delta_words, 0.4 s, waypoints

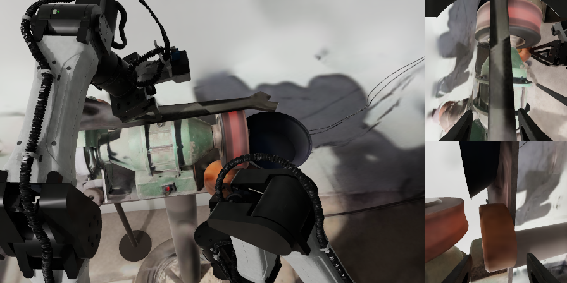R 27 744 413, -1 23 97, 1 97 -23, 60. L -111 498 473, 40 87 29, 23 21 -95, 54. Camera 765, 0 79 61, 100 0 0

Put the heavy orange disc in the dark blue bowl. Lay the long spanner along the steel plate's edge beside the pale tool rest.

R left 1 down 2 away 11 tipaway 1 tipleft 1 close 1 L right 5 down 17 near 1 tipnear 4 tipright 1
